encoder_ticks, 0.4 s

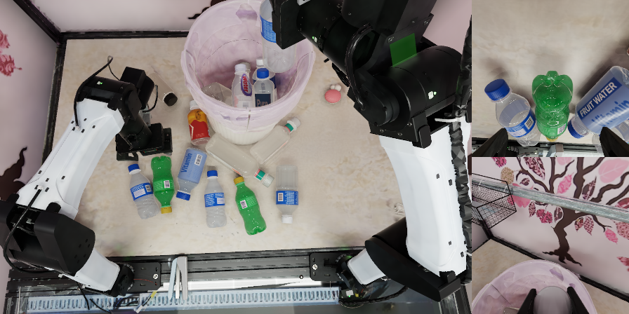R joints 29 111 141 -47 0 -2, 474 -77 463, 86 41 -30, 44 -90 4, 29. L joints -14 114 97 -84 5 -22, 317 206 108, -20 -3 -98, 14 -99 0, 85. Camera 155 -2 759, 22 -1 -98, -4 -100 1
2380,3312,3656,1508,2051,2022,29,1888,3346,3156,1092,2107,1802,85

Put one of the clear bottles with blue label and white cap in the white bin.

2402,3391,3646,1443,2061,2015,0,1885,3340,3083,1206,2111,1798,85
